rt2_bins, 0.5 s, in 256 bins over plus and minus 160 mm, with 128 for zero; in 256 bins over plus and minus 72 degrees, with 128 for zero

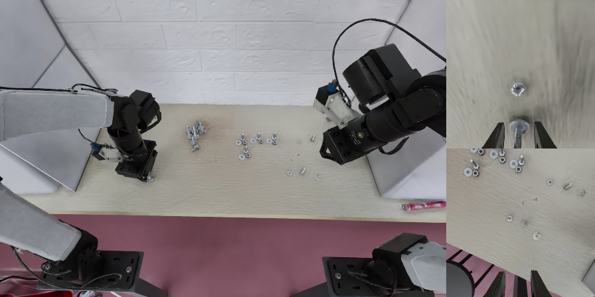R 216 -204 165, 33 16 -93, 44 -90 1, 26. L 232 236 23, 0 1 -100, 99 -15 0, 29. Camera -85 12 569, 60 3 -80, 3 -100 -1

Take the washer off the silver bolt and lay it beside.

0 128 128 127 128 128 128 183 128 128 122 127 127 128 173
